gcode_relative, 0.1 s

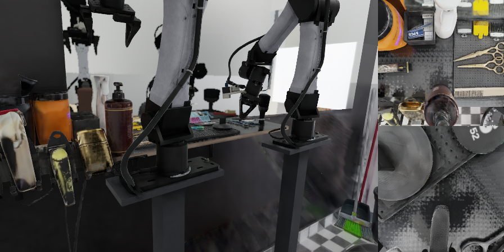R 259 -242 53, 18 26 -95, 77 -64 -3, 14. L 281 258 301, 48 -2 -88, -3 -100 0, 91. Camera -388 451 220, 81 -55 -22, -56 -83 1

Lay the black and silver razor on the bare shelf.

T1 G91 G1 X0.9 Y-0.7 Z-7.3 A0.1 B0.0 C0.3 S7.6
T2 G91 G1 X0.0 Y0.0 Z0.0 A0.0 B0.0 C0.0 S91.8
